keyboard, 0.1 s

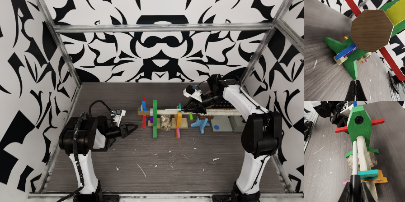R 166 690 510, -82 57 -2, 8 14 99, 15. L -90 807 478, 92 15 36, 35 -72 -60, 0. Camera 882, 0 78 63, 100 0 0

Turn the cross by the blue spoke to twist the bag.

R> d2 r6 w2 i1 j1 x15
